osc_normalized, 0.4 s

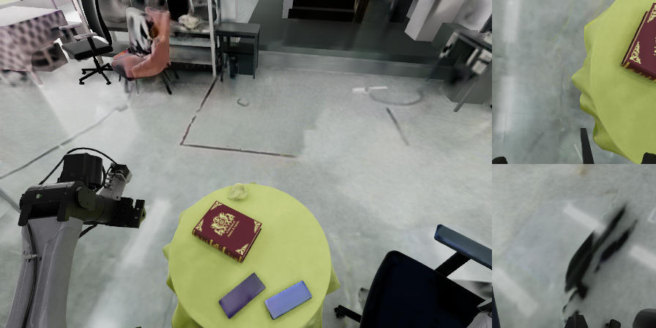R 339 -975 -63, 47 -71 -53, -83 -56 1, 0. L 272 401 314, 46 2 -89, 1 -100 -2, 92. Camera -46 67 850, 71 3 -71, 7 -100 2

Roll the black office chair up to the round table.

[0.167, 0.116, -0.022, 0.031, -0.021, 0.099, 1.00, 0.000, 0.000, 0.000, 0.000, 0.000, 0.000, -1.00]
